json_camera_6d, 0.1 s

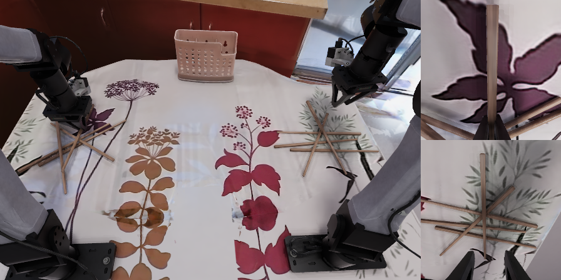R 339 -101 599, -3 57 82, 97 -17 15, 34. L -365 -39 661, -2 58 81, 100 -2 4, 7. Camera 545, 2 -58 -82
{"right": {"position": [0.339, -0.101, 0.599], "rotation": [-0.226, -0.803, 0.552, 0.974, -0.171, 0.150], "gripper": 0.034}, "left": {"position": [-0.365, -0.039, 0.661], "rotation": [-0.042, -0.814, 0.579, 0.999, -0.021, 0.042], "gripper": 0.007}}

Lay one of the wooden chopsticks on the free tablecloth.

{"right": {"position": [0.339, -0.101, 0.599], "rotation": [-0.226, -0.803, 0.552, 0.974, -0.171, 0.150], "gripper": 0.033}, "left": {"position": [-0.358, -0.056, 0.635], "rotation": [-0.042, -0.815, 0.577, 0.999, -0.021, 0.043], "gripper": 0.000}}
